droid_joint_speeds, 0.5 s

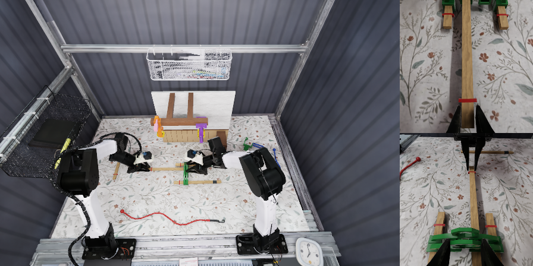R joints 24 112 59 1 -53 -46, 331 -7 70, 1 88 -47, 100 -1 1, 34. L joints 2 114 72 -49 41 93, 348 203 39, -1 -65 -76, -100 1 1, 14. Camera -131 -53 891, 64 -2 -77, -2 -100 0

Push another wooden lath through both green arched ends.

[0.00, 0.00, 0.00, 0.00, 0.00, 0.00, 1.00, -0.08, -0.02, -0.03, 0.08, 0.00, -0.11, 0.87]
